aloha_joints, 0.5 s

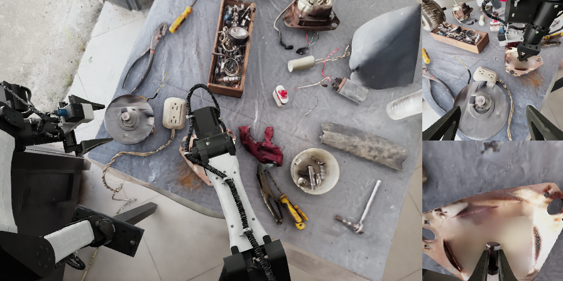R joints 38 118 88 -56 -2 21, 314 23 52, 3 7 -100, 29 -96 -6, 13. L joints 40 88 70 -79 58 97, 280 277 215, 49 -69 -53, -81 -59 1, 78. Camera 248 -1 870, 12 4 -99, 35 -94 0
[0.694, 1.539, 1.225, -1.373, 1.014, 1.695, 0.83, 0.666, 2.066, 1.540, -0.978, -0.035, 0.373, 0.13]

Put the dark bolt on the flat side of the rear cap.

[0.694, 1.538, 1.225, -1.373, 1.014, 1.695, 0.83, 0.667, 2.049, 1.529, -0.972, 0.000, 0.382, 0.00]
